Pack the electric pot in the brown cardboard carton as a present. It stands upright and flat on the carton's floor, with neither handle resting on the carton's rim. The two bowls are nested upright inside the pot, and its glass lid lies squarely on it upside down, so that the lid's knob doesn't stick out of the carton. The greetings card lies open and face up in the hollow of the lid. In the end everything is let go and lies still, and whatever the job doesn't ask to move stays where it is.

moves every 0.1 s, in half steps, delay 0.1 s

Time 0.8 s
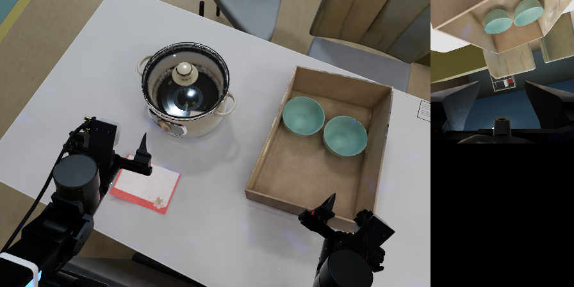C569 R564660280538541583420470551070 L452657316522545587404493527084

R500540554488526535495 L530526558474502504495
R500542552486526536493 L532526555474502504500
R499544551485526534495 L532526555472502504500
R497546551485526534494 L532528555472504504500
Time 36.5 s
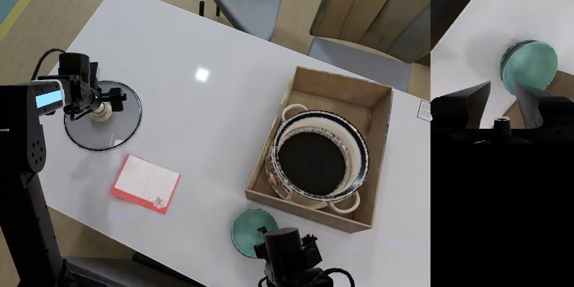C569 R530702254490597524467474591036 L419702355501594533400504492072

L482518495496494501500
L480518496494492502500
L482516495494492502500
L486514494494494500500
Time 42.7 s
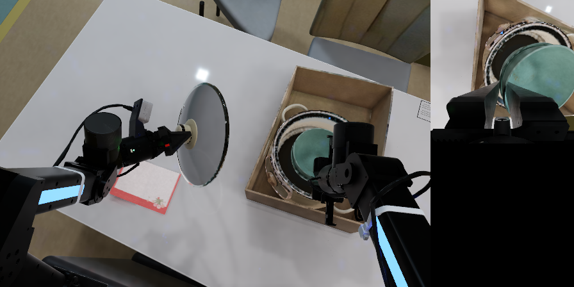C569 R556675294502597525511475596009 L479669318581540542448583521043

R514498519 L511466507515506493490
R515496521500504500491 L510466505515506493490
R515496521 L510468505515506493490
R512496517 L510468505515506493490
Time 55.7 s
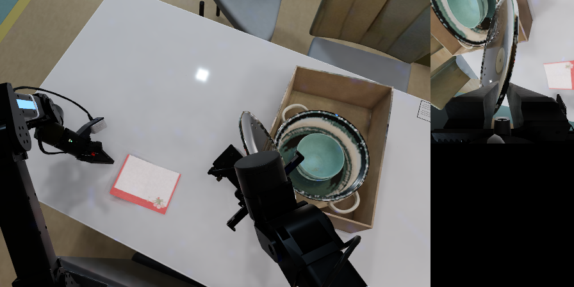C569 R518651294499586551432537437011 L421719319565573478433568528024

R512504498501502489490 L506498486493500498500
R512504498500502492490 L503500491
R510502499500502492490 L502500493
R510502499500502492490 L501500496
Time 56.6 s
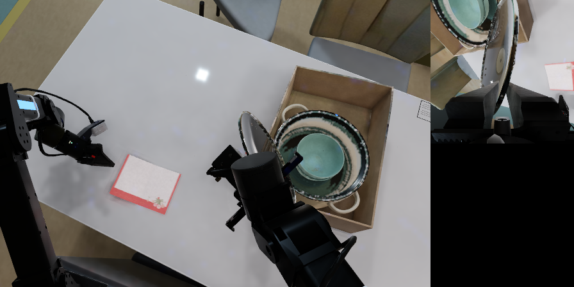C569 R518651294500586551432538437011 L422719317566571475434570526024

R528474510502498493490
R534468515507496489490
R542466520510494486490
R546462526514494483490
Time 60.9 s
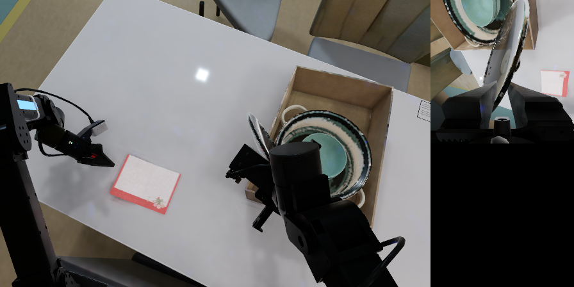C569 R525647295496587549444539427016 L422719317566571475434570526024

R534464535522516489490
R533466532520514490490
R530470530520514490490
R530470528517514488490
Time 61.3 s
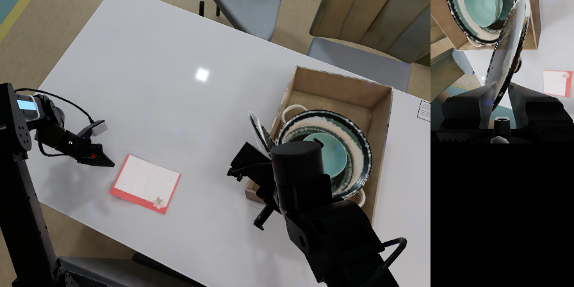C569 R526646296497586550443540428017 L422719317566571475434570526024

R528470529517512488490
R527472527518512490490
R524478522516512491490
R519484519513510494490
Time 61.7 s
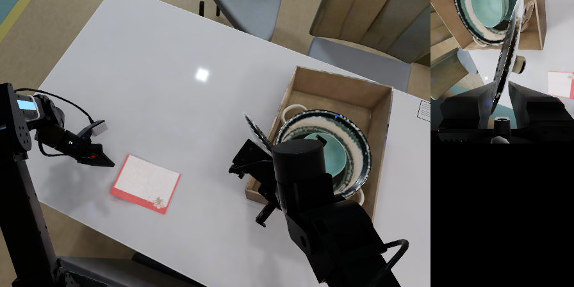C569 R528644297500585553444544430019 L422719317566571475434570526024

R517488516511510495490
R512492511508508498490
R511494509506508498490
R509496508504506499490
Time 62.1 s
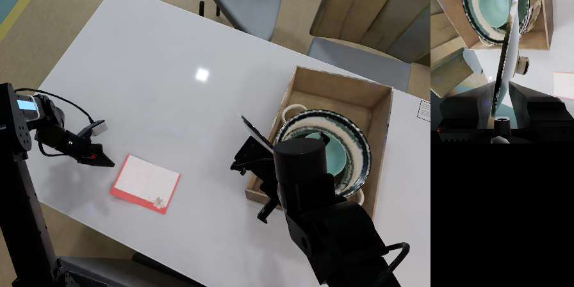C569 R529643298502583556444547432020 L422719317566571475434570526024

R509498508504506501490
R508498506504506501490
R506498506504506501490
R506498506504506501490
R506498506504506501490
R506498506504506501490
R507498508504506501490
R506498506497506505490
R506498505491506511490
R503502503486504515490
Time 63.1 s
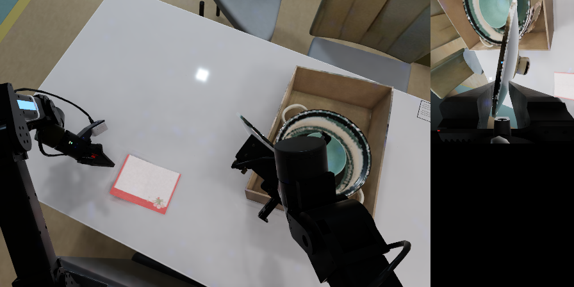C569 R530642299503583555443547433020 L422719317566571475434570526024

R495506497483502520490
R486508494480498523490
R478512490477496528490
R471518482473496529483
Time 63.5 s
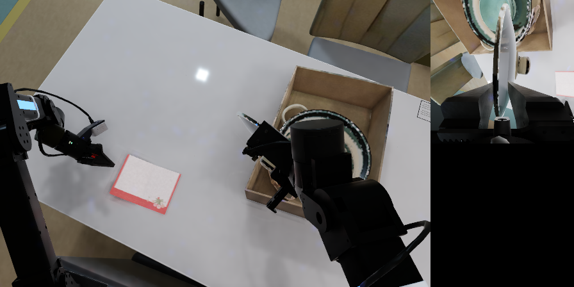C569 R533640301502586551439542432018 L422719317566571475434570526024

R465532469466492532489
R452536460461488537495
R432540456460484546495
R435532459464486545495
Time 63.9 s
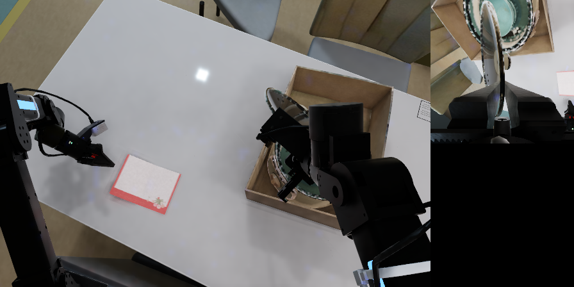C569 R537639304500590544435534432006 L422719317566571475434570526024

R444524463465490542495
R446524462470490537495
R446524460477492532495
R444522461478490530495
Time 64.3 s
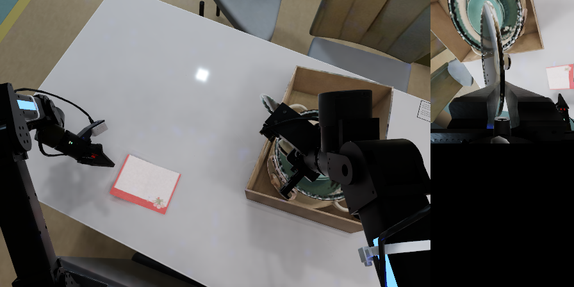C569 R537640304493593537434523429006 L422719317566571475434570526024

R443520463480490531495
R442520461480490529495
R443522463480490529495
R446518469484492528495
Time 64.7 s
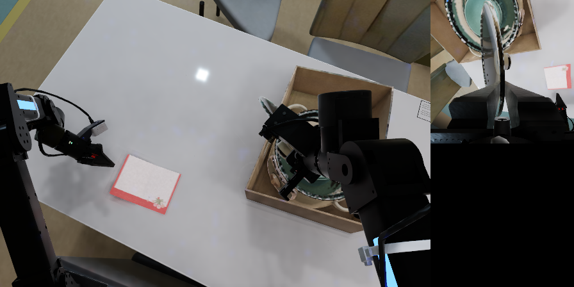C569 R536641303491593535433520428006 L422719317566571475434570526024

R456512478489492524495
R465504488493494519495
R473498494497494516495
R477500494498496513495
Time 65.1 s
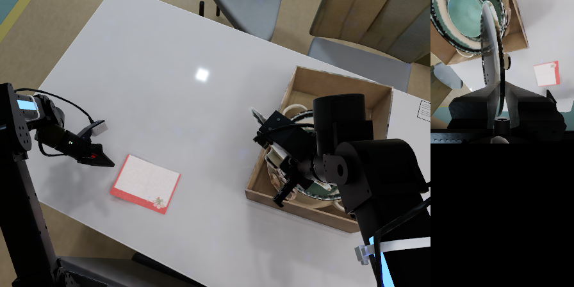C569 R533643300485594530433513427006 L422719317566571475434570526024

R479500494498496513495
R479498494497496511495
R479500494497494511495
R479500494499494511495
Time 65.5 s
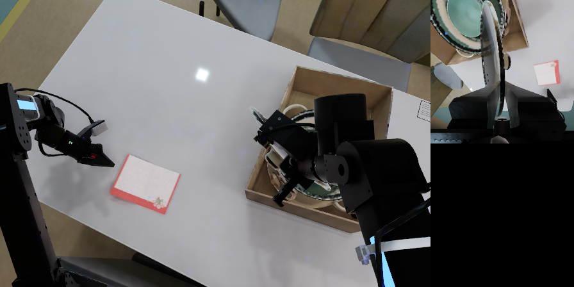C569 R533643300485594530433512427006 L422719317566571475434570526024

R480500496499494509495
R482500495499496509495
R484500495499496509495
R483480493498496507495
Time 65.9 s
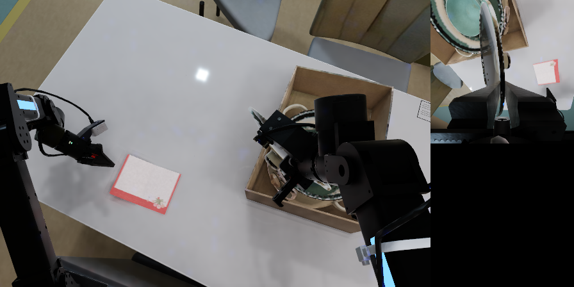C569 R533643300484594530433512427006 L422719317566571475434570526024

R486460490497496505495
R496462489501498497495
R513478496507502487495
R531496505515508474495
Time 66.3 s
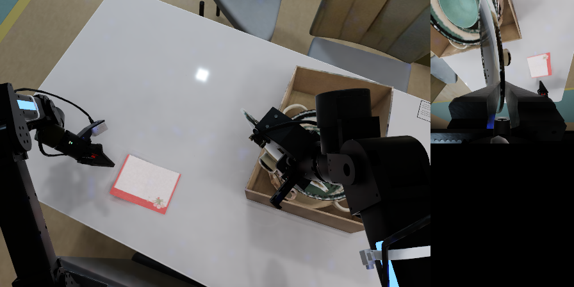C569 R528637298477593529436508424006 L422719317566571475434570526024

R550506512522512462495
R577510526528520447495
R586506534533524444495
R587502536535524443495
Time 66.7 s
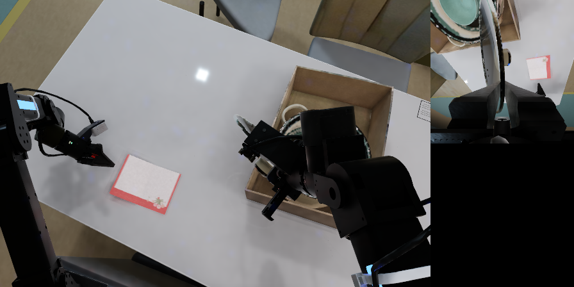C569 R526640296481592534438516423006 L422719317566571475434570526024

R595500535535528439495
R601498536537530436495
R602492533537532438495
R590484533539526444495
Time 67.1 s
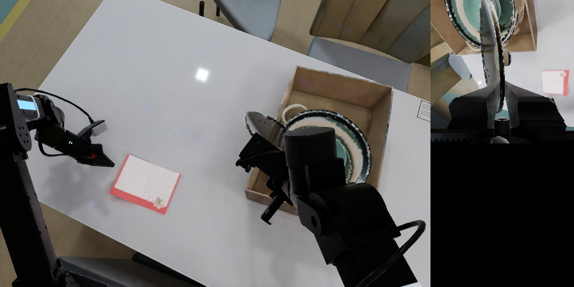C569 R530645297499589546441537428006 L422719317566571475434570526024

R583480533538522448495
R589478529539522450495
R594476525539522450495
R595474523538518453495
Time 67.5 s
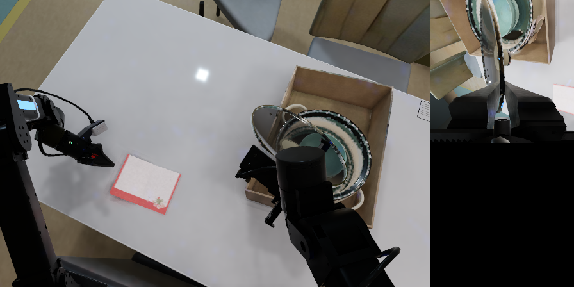C569 R533649298509581558451554432006 L422719317566571475434570526024

R596472520537516457495
R595472517536512460495
R595474515534508462495
R591476511531504465495
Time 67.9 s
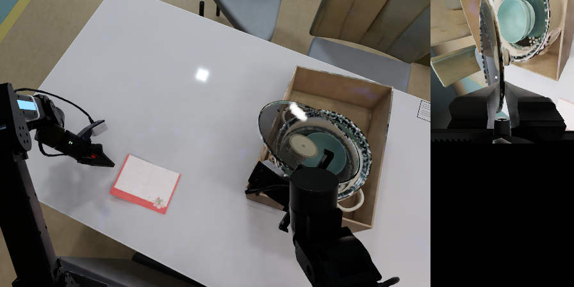C569 R539653297512572568464567435006 L422719317566571475434570526024

R589476510530500470495
R590478508528498470495
R590480508528496470495
R588480508529494472495
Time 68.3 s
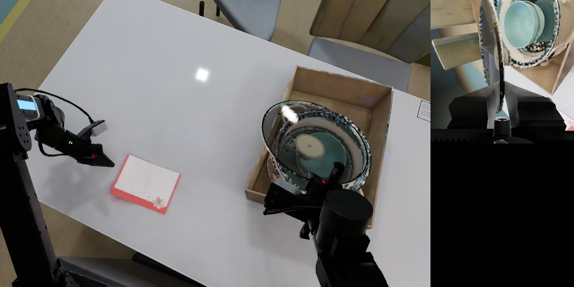C569 R545657295503565576479575437006 L422719317566571475434570526024

R584482507527494473495
R580482509525494473495
R576488510523496474495
R571496512521500475495
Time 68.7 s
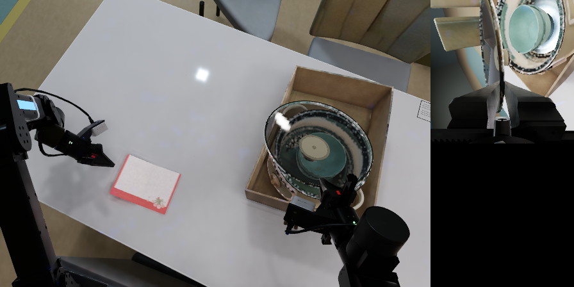C569 R550660293492559580491580440006 L422719317566571475434570526024

R566500511518504478495
R560502513516510478495
R557500514515516481495
R555498514513518481495
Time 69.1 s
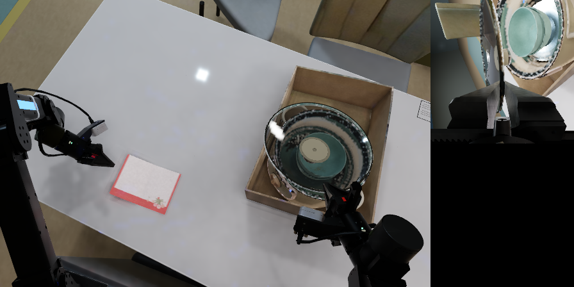C569 R553665292484554582500583445006 L422719317566571475434570526024

R553488515511520482495
R553488515509522482495
R552492513509522482495
R552498511507522483495
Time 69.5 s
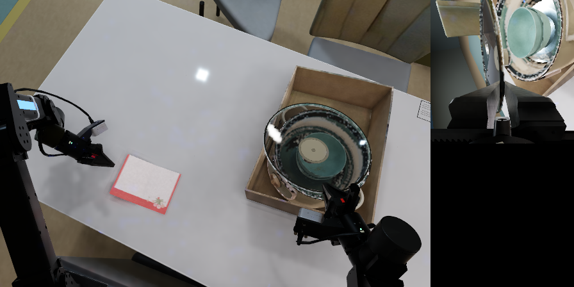C569 R554667292483553583502584446006 L422719317566571475434570526024

R552498511507522483495
R552496513510522484495
R553490515510522484495
R551484516509522482495
